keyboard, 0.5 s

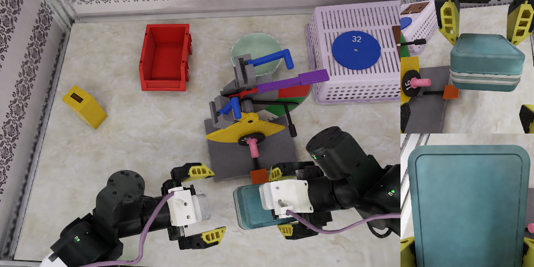R 59 694 162, -66 75 6, -12 -19 97, 77. L -61 670 160, 88 41 25, 19 19 -96, 93. Camera 853, -12 91 41, 99 13 0

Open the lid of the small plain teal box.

R> x11 L> d4 f6 s4 k2 e1 j1
